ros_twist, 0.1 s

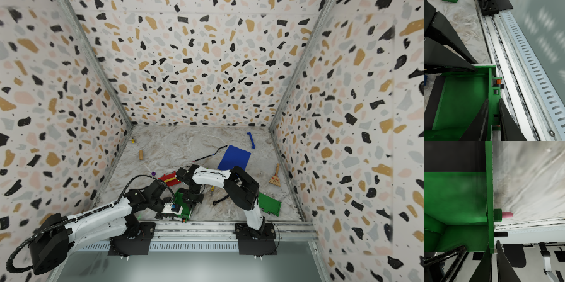R 89 23 53, -50 13 -86, -25 -97 0, 7. L 64 95 57, -18 -69 -70, -97 25 0, 18. Camera -133 -52 872, 64 -3 -76, 0 -100 4

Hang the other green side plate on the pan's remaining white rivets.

right_twist: {linear: {x: 0.000, y: 0.000, z: 0.000}, angular: {x: 0.00, y: 0.00, z: 0.00}}
right_gripper: {position: 0.001}
left_twist: {linear: {x: 0.000, y: 0.000, z: 0.000}, angular: {x: 0.00, y: 0.00, z: 0.00}}
left_gripper: {position: 0.000}
